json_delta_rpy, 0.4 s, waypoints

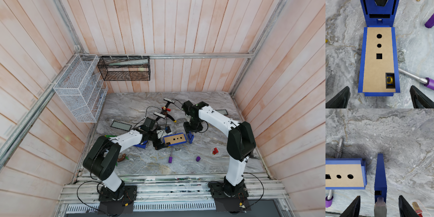R 316 -131 96, 1 0 -100, 19 -98 0, 54. L 282 38 66, 14 -69 -71, -98 -21 1, 89. Camera -117 59 880, 63 -1 -78, -2 -100 0

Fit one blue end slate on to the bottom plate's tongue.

{"right": {"position": {"x": 0.4, "y": -0.6, "z": 0.0}, "rotation": {"roll": -0.2, "pitch": -0.1, "yaw": -0.1}, "grip": 0.00}, "left": {"position": {"x": 0.3, "y": -0.1, "z": 0.2}, "rotation": {"roll": 0.0, "pitch": 0.0, "yaw": 0.1}}}
